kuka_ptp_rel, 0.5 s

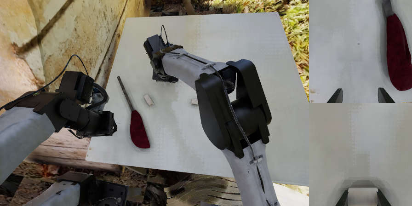R joints 36 140 112 -38 17 32, 485 64 15, 49 0 -87, 1 -100 0, 33. L joints 3 63 40 -56 6 -8, 194 221 78, 18 -11 -98, 17 -98 14, 46. Camera 59 -5 550, 46 17 -87, 18 -98 -9

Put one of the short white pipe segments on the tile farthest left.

R: PTP_REL {A1 0.02, A2 0.07, A3 0.07, A4 0.03, A5 0.02, A6 0.03}
R: GRIP(0.0)
L: GRIP(45.9)
